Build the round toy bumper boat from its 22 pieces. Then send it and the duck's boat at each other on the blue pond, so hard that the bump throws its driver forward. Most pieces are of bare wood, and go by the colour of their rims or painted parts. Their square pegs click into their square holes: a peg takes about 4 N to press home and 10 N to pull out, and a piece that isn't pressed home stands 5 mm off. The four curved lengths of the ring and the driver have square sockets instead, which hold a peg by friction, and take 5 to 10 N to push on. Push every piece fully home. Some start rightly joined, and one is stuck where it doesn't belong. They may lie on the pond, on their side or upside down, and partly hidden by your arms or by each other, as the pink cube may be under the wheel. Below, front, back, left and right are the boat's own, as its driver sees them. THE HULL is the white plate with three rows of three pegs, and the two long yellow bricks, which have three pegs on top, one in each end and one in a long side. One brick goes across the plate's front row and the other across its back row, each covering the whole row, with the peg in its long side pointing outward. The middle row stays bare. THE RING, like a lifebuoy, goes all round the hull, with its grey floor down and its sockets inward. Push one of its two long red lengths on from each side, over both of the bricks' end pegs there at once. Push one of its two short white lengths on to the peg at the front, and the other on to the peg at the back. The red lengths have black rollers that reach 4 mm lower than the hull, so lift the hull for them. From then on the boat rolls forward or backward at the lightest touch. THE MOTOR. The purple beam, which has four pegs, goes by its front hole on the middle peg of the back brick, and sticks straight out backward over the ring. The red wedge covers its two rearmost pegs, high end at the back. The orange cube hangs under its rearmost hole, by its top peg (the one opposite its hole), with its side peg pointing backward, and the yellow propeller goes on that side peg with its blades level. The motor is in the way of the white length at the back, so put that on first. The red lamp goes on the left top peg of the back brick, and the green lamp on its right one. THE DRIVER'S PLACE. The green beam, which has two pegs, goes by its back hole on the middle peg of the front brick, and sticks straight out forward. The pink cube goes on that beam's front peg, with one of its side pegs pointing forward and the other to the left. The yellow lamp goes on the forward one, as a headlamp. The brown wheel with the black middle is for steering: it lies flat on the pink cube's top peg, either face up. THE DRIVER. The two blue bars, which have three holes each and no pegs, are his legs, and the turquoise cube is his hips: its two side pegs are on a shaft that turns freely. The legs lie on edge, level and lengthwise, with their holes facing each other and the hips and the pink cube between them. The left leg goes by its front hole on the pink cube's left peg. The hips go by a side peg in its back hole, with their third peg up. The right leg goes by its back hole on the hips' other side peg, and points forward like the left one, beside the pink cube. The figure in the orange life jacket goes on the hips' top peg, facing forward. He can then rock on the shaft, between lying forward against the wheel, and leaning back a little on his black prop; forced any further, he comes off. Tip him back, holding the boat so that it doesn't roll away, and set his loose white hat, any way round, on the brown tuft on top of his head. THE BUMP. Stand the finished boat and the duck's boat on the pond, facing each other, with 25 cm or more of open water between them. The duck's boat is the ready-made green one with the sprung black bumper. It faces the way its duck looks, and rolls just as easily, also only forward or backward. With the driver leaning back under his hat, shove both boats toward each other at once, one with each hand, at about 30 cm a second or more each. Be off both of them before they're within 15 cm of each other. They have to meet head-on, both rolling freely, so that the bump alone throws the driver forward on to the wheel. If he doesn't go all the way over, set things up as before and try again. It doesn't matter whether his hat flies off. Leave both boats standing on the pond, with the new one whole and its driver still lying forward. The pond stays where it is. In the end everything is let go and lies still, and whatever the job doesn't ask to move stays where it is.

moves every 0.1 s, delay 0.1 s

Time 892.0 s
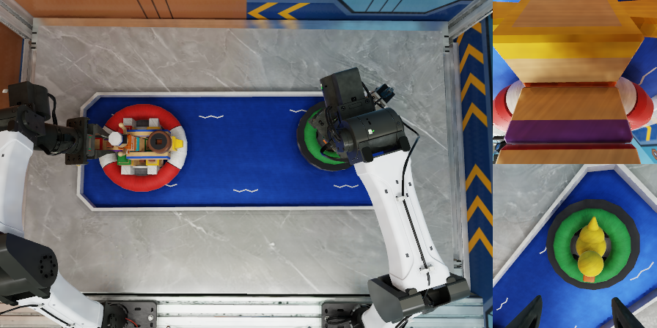C585 R546680287513596524570508429065 L417701281551586505497496600031

R514550507495502493500 L491501493497502500490
R509545509497501495500 L499500495498502499490
R505531508498500497500 L503500497
R501519507 L502500497
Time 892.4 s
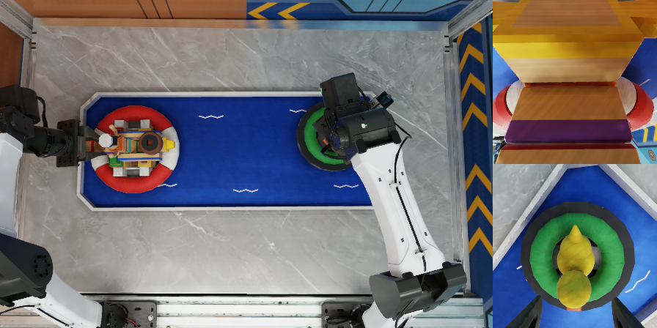C585 R550691287518596520568502427065 L413701280551586505496497600031

R501515505 L502501497
R502515503498500498500 L502501497
R502515503498500498500 L502501497
R502515503497500497500 L502501497
